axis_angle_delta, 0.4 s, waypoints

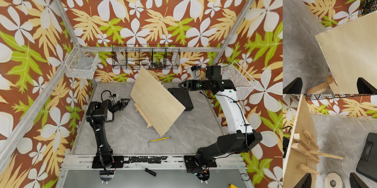R 376 -183 352, 55 61 -57, 44 -79 -42, 58. L 435 198 88, 61 -79 -11, -23 -30 93, 83. Camera -135 91 880, 64 -1 -77, -1 -100 1

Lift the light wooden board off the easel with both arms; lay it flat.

right position: -4.7 3.8 1.7; rotation: 0.07 0.84 0.54 7.4; gripper: 5.7
left position: 0.8 0.1 0.6; rotation: -0.76 0.56 0.35 15.9; gripper: 9.0
